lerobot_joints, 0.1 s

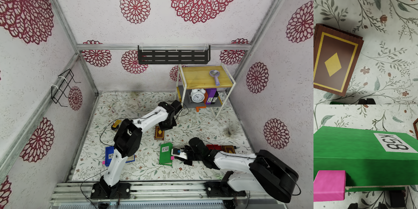R joints 43 75 17 11 -20 -34, 176 -64 37, 24 68 -69, 97 -15 19, 25. L joints -44 125 108 -65 -2 -59, 332 -11 92, 13 -7 -99, 24 -97 10, 0. Camera -122 64 880, 64 -1 -77, -2 -100 0
{"right_j1.pos": 43.5, "right_j2.pos": 75.5, "right_j3.pos": 17.2, "right_j4.pos": 11.0, "right_j5.pos": -20.0, "right_j6.pos": -34.4, "right_grip.pos": 27, "left_j1.pos": -44.2, "left_j2.pos": 125.4, "left_j3.pos": 108.5, "left_j4.pos": -65.5, "left_j5.pos": -1.7, "left_j6.pos": -58.9, "left_grip.pos": 0}

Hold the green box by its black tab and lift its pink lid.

{"right_j1.pos": 43.4, "right_j2.pos": 75.9, "right_j3.pos": 18.2, "right_j4.pos": 13.0, "right_j5.pos": -20.8, "right_j6.pos": -35.1, "right_grip.pos": 26, "left_j1.pos": -44.2, "left_j2.pos": 125.4, "left_j3.pos": 108.5, "left_j4.pos": -65.5, "left_j5.pos": -1.7, "left_j6.pos": -58.9, "left_grip.pos": 0}
